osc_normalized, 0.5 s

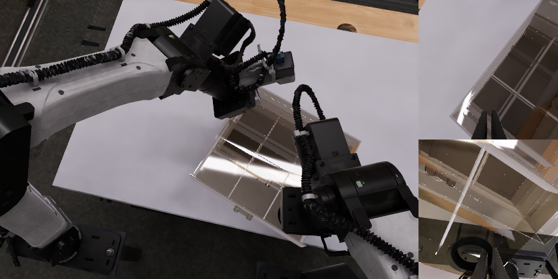R 123 -179 102, 3 0 -100, 15 -99 0, 6. L 313 -63 119, 19 -59 -78, -96 -30 -1, 5. Camera 14 -40 709, 33 7 -94, 20 -98 0

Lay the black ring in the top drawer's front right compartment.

[0.000, 0.008, -0.021, 0.001, -0.003, 0.000, 1.00, 0.000, -0.004, 0.000, 0.000, 0.000, 0.000, 0.87]
